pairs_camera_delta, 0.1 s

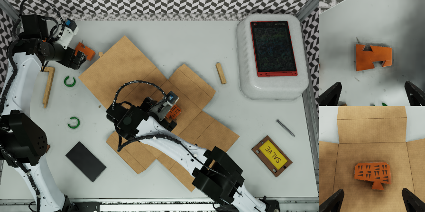R 18 21 811, 45 -26 86, 71 68 -17, 87. L -318 -195 853, 19 -18 97, 89 45 -9, 92. Camera 851, 1 -25 -97

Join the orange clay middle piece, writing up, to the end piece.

R: position x=+0 y=+0 z=+0 rotation rx=-0.1 ry=-0.1 rz=-0.1 grip=-1 | L: position x=+6 y=-1 z=+15 rotation rx=-0.8 ry=+1.0 rz=+0.5
